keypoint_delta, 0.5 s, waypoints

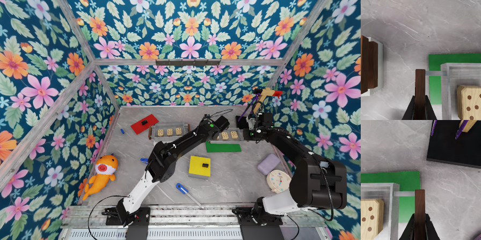R 399 679 437, 0 86 52, 100 0 -1, 12. L 147 679 437, 0 85 53, 100 0 -1, 12. Camera 804, 0 77 63, 100 0 0

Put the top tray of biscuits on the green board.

R507558504502492513493492514 L510558499492495510501495508
